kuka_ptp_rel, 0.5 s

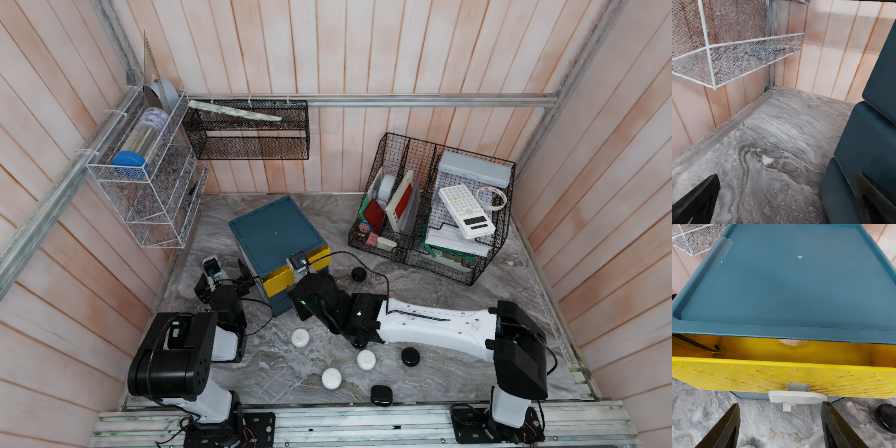R joints 67 106 82 -11 29 17, 275 144 191, 72 48 -51, 56 -83 1, 58. L joints 0 91 13 69 -23 -9, 363 370 110, 91 38 -15, 40 -92 7, 97. Camera -111 66 888, 63 -1 -78, -2 -100 0

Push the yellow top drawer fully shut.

R: PTP_REL {A1 -1.39, A2 2.82, A3 3.34, A4 -1.23, A5 -0.52, A6 -0.03}
R: GRIP(58.6)
